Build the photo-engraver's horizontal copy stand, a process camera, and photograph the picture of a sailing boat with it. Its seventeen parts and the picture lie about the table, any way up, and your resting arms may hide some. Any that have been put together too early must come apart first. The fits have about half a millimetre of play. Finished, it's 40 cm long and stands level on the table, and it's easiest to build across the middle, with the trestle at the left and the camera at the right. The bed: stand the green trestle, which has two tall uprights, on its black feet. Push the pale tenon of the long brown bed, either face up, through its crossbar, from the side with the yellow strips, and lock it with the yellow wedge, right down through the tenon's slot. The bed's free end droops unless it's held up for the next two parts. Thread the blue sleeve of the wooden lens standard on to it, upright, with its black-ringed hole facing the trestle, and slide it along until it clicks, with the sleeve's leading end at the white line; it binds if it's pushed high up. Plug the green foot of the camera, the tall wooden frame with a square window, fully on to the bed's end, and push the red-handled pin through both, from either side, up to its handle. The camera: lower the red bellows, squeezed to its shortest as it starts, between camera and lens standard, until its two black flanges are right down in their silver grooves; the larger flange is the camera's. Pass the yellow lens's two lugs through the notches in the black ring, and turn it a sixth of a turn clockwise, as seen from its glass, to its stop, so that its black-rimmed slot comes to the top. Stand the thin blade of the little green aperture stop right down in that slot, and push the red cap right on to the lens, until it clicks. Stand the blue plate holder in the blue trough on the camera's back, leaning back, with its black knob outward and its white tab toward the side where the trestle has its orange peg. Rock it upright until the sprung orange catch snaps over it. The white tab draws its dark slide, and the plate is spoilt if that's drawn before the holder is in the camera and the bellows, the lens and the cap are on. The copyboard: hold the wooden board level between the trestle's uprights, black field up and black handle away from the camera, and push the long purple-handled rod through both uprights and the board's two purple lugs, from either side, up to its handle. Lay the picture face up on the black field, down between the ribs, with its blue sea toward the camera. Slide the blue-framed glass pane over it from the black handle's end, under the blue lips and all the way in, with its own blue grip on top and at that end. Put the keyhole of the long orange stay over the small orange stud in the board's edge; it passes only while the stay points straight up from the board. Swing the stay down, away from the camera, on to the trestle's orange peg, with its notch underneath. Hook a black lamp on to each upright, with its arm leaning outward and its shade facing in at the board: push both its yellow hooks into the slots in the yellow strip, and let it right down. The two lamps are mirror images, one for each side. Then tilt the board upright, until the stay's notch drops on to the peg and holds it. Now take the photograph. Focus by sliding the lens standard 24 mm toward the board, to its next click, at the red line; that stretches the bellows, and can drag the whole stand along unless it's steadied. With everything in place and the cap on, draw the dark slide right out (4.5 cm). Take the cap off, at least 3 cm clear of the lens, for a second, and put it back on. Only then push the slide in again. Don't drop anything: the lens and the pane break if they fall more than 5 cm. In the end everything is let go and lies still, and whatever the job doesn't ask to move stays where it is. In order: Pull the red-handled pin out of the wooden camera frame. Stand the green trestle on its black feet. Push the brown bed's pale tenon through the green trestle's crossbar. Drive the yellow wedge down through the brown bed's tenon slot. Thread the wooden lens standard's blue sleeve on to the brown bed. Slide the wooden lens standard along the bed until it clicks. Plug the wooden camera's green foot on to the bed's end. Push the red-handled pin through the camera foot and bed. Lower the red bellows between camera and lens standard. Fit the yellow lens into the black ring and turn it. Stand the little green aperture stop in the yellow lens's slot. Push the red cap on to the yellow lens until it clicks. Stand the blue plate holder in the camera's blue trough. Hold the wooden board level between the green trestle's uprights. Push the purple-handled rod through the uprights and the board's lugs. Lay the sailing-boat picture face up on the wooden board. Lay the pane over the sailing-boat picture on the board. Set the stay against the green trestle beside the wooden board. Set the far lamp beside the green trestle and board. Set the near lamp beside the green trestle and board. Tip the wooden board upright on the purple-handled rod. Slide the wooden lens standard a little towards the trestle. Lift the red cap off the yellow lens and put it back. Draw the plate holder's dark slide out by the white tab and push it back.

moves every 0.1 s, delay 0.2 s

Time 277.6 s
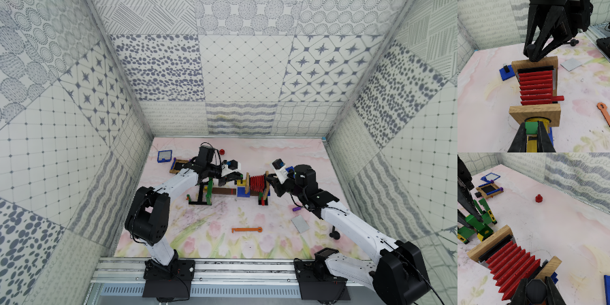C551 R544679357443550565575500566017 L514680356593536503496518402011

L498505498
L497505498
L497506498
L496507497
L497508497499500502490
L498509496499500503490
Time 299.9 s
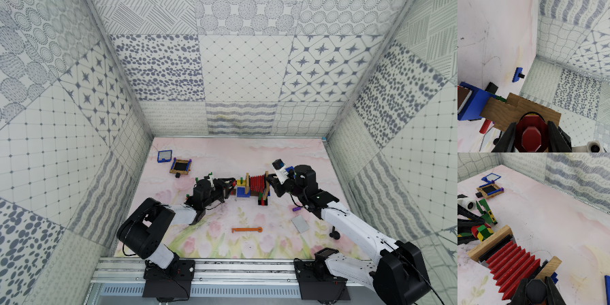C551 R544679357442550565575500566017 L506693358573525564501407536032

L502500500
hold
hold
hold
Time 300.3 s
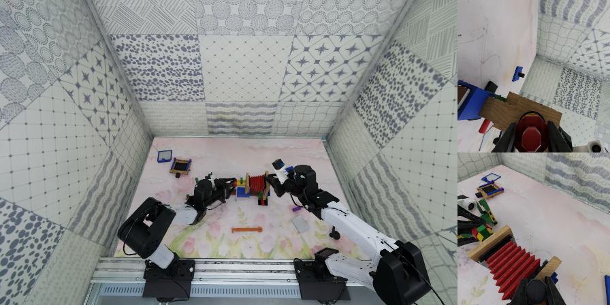C551 R544679357442550565575500566017 L507693358573525563501407536032

R500500500500500500514
R500500500500500500514
R500500500500500500512
R500503499
R501505498
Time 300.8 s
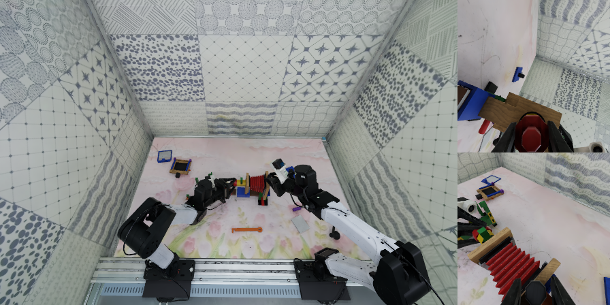C551 R544678358442548566575499566029 L507693358573525564501407536032

R501505498
R506503489496499498500
R511501480495498498500
R514480480501496498500
R513461484506494500500
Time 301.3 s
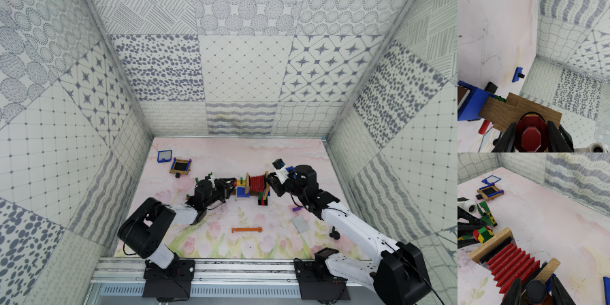C551 R544678356442549565575500566029 L507693358573525564501407536032

R510441491513493500500
R506424495518492501500
R505416491521491501500
R507416487522491500500
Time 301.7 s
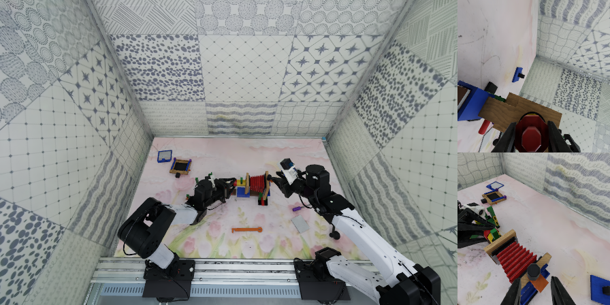C551 R548662353440541569573492568029 L507693358573525564501407536032

R509419482522493499500
R510420478522494499500
R513447498514500499500
R516473519505506500500
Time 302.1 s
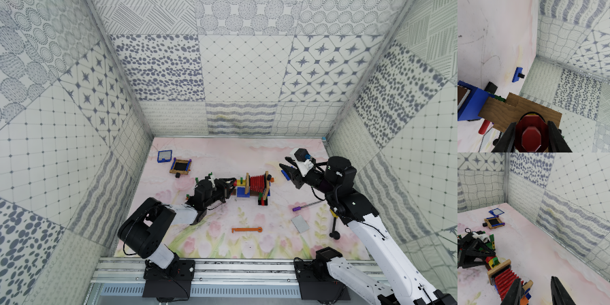C551 R551634349436521574569475568029 L507693358573525564501407536032

R518512544494511500500
R520535560487514501500
R524547564484517502508
R527550562485518502508
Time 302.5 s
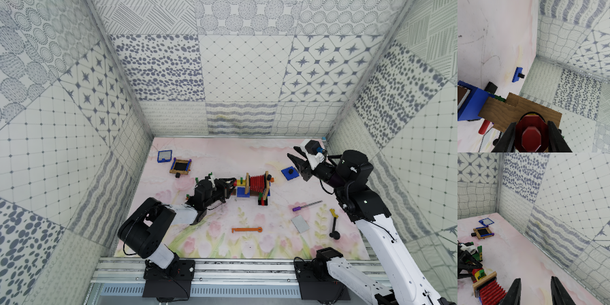C551 R556631357442521578574473562029 L507693358573525564501407536032

R531549555487519503500
R533552554487519503500
R536558550486520503500
R538561547486520503500
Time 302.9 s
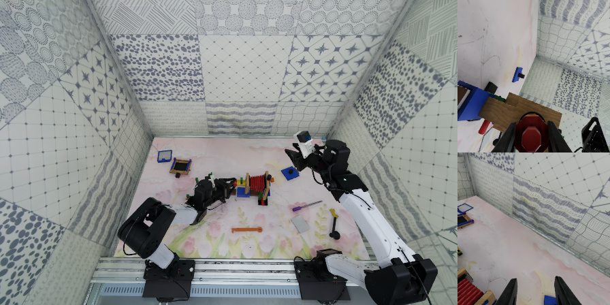C551 R565650375456536582584484552037 L507693358573525564501407536032

R540563541487520503500
R542564538487520503500
R543566532487520502500
R544567528487520502500
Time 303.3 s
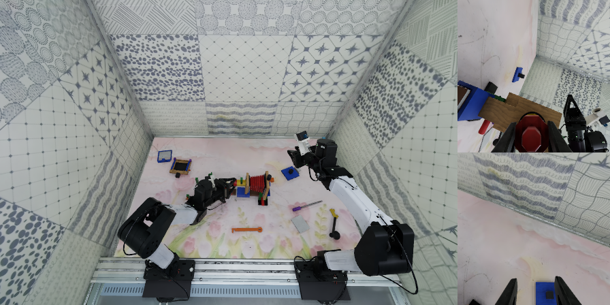C551 R576671388472549582593493536037 L507693358573525564501407536032

R545569521487520502500
R545571517488520502500
R541566511489518501500
R536559507490516501500
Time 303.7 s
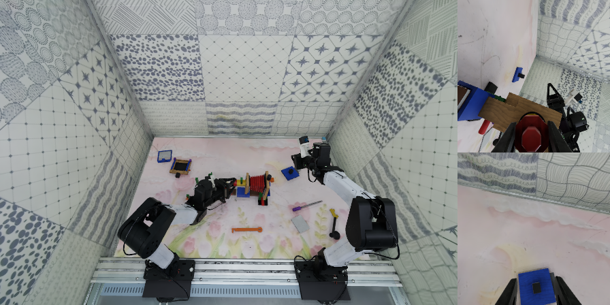C551 R589693394486562577598498519037 L507693358573525564501407536032

R527543503492512501500
R520531502495508501500
R513519501497505501500
R509513500498504501500
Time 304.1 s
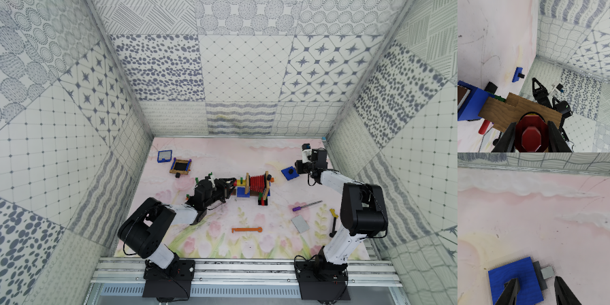C551 R597708395495569572600500508037 L507693358573525564501407536032

R506510500498503501500
R505510500498502501500
R505510499498502501500
R505510499498502501500
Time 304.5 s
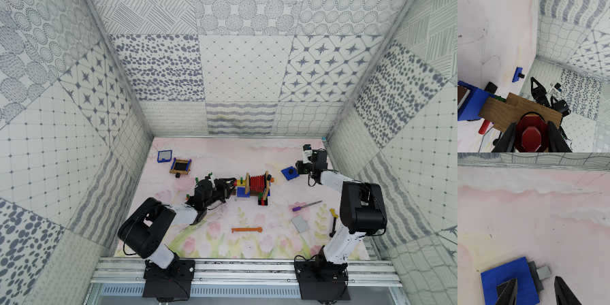C551 R598709395496569572600500506037 L507693358573525564501407536032

R505509499498502501500
R503507499
R501503499
hold
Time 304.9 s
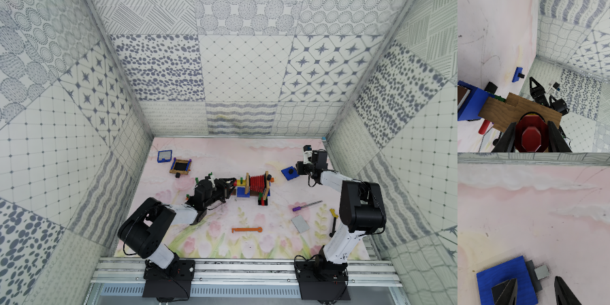C551 R599711395496570571600501505037 L507693358573525564501407536032

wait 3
R495499496500494499500
R490500491499488499500
R485499484499481499500
R483495480500478499500
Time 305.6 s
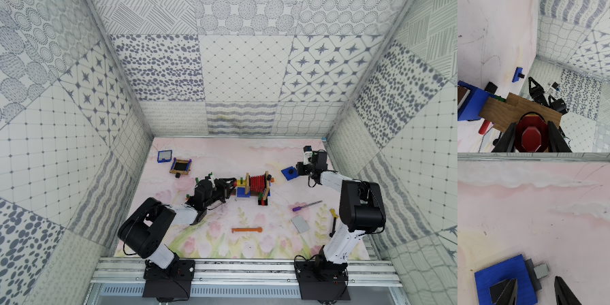C551 R599713394495571570600500506037 L507693358573525564501407536032

R482491479501478499500
R484487486502483500500
R485486489503485501500
R487489489502487501500
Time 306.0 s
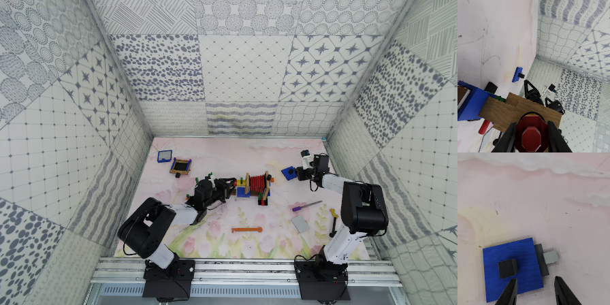C551 R596714389485572567598500522037 L507693358573525564501407536032

R489491487502488501500
R490490488502489501500
R489489489502489501500
R491489489502490501500
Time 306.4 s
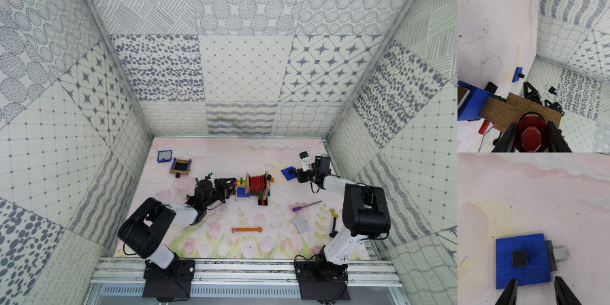C551 R594715386479572566595500530037 L507693358573525564501407536032

R492490488502492501500
R494491490501493501500
R494490494501495501500
R494489497502495501500
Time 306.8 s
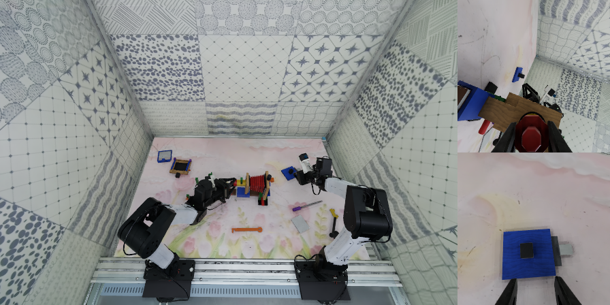C551 R593714383476572565594500535037 L507693358573525564501407536032

R494489498502496501500
R494489498502496501500
R494489498502496502500
R495490498502497501500
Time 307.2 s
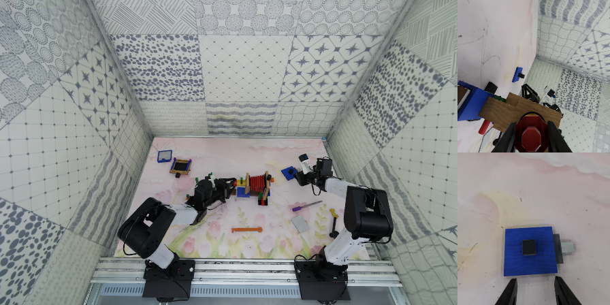C551 R593714383475572565593500536037 L507693358573525564501407536032

R497494499
R499499499
R499502499
hold
